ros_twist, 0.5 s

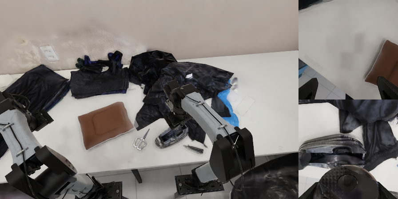R 252 -170 144, 5 -11 -99, 38 -92 12, 81. L 251 452 212, 24 21 -95, 66 -75 0, 89. Camera -82 -14 837, 57 -3 -82, -9 -100 -3

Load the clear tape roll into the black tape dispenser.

right_twist: {linear: {x: 0.001, y: 0.005, z: -0.034}, angular: {x: -0.01, y: 0.03, z: 0.02}}
right_gripper: {position: 0.040}
left_twist: {linear: {x: 0.000, y: 0.000, z: 0.000}, angular: {x: 0.00, y: 0.00, z: 0.00}}
left_gripper: {position: 0.090}
